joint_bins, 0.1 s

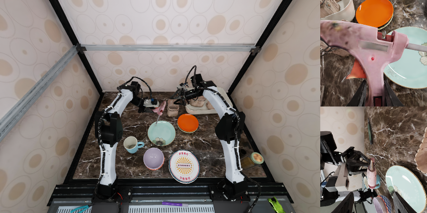R joints 16 138 136 -63 -59 25, 479 -33 205, 1 88 -47, 7 -47 -88, 59. L joints -10 130 119 -69 44 91, 445 103 142, -1 -71 -71, -96 20 -18, 25. Camera -57 66 794, 64 -2 -77, -1 -100 1

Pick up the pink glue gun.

131 132 132 131 130 132 159 128 128 128 128 128 128 0
